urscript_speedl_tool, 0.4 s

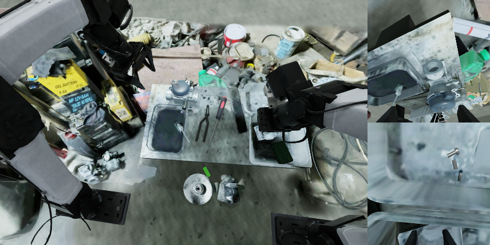R 222 529 210, 1 97 22, 100 -1 -1, 27. L -143 432 333, 37 93 -7, 46 -12 88, 65. Camera 562, -7 92 39, 100 7 0

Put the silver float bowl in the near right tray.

speedl(in_tool([-0.006, 0.001, 0.015, -0.01, -0.01, 0.00]), a=5) # right
rq_move(147) # right
speedl(in_tool([0.000, 0.000, 0.000, 0.00, 0.00, 0.00]), a=5) # left
rq_move(79) # left
